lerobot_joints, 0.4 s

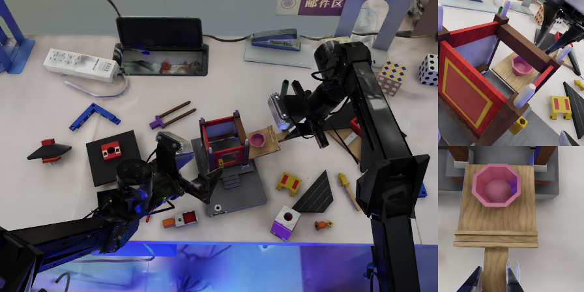R joints 9 151 148 -91 -32 -99, 467 -149 73, -14 52 -84, 96 27 1, 17. L joints -29 99 39 41 18 -15, 375 36 108, 63 -71 -33, -60 -71 37, 88. Camera 0 -2 862, 48 1 -88, -1 -100 -1
{"right_j1.pos": 9.1, "right_j2.pos": 150.6, "right_j3.pos": 148.5, "right_j4.pos": -91.3, "right_j5.pos": -32.0, "right_j6.pos": -99.3, "right_grip.pos": 20, "left_j1.pos": -28.5, "left_j2.pos": 98.6, "left_j3.pos": 39.0, "left_j4.pos": 41.0, "left_j5.pos": 18.2, "left_j6.pos": -15.3, "left_grip.pos": 100}

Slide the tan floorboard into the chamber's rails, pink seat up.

{"right_j1.pos": 9.2, "right_j2.pos": 151.0, "right_j3.pos": 148.5, "right_j4.pos": -91.1, "right_j5.pos": -31.8, "right_j6.pos": -98.8, "right_grip.pos": 2, "left_j1.pos": -28.5, "left_j2.pos": 98.6, "left_j3.pos": 39.0, "left_j4.pos": 41.0, "left_j5.pos": 18.2, "left_j6.pos": -15.3, "left_grip.pos": 100}
